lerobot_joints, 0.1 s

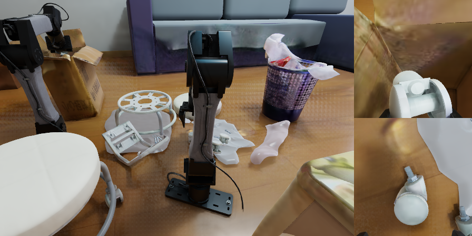R joints 17 89 66 -65 0 6, 257 -193 87, 1 3 -100, 19 -98 -2, 77. L joints 32 89 94 -39 -11 -8, 372 547 317, 59 58 -56, 70 -71 -1, 48. Camera -361 -340 488, 81 29 -50, 34 -94 0
{"right_j1.pos": 17.3, "right_j2.pos": 89.3, "right_j3.pos": 65.8, "right_j4.pos": -64.8, "right_j5.pos": -0.4, "right_j6.pos": 6.4, "right_grip.pos": 83, "left_j1.pos": 31.5, "left_j2.pos": 89.2, "left_j3.pos": 94.1, "left_j4.pos": -39.2, "left_j5.pos": -10.6, "left_j6.pos": -7.6, "left_grip.pos": 52}

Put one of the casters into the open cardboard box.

{"right_j1.pos": 16.9, "right_j2.pos": 87.7, "right_j3.pos": 65.0, "right_j4.pos": -63.1, "right_j5.pos": 0.5, "right_j6.pos": 6.9, "right_grip.pos": 83, "left_j1.pos": 33.4, "left_j2.pos": 92.6, "left_j3.pos": 96.6, "left_j4.pos": -42.9, "left_j5.pos": -6.7, "left_j6.pos": -4.9, "left_grip.pos": 36}
